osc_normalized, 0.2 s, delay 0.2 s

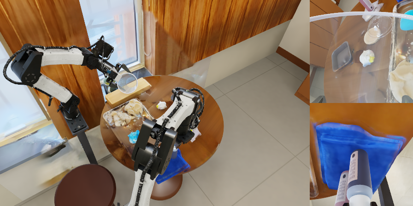R 294 -140 115, -18 -4 -98, 18 -98 1, 21. L 284 231 165, 53 -70 -49, -78 -18 -60, 76. Camera -37 -503 944, 35 54 -76, 84 -54 0

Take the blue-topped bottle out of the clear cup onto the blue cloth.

[-0.006, -0.003, -0.010, -0.002, 0.018, 0.002, 0.56, 0.000, 0.000, 0.000, 0.000, 0.000, 0.000, -0.41]
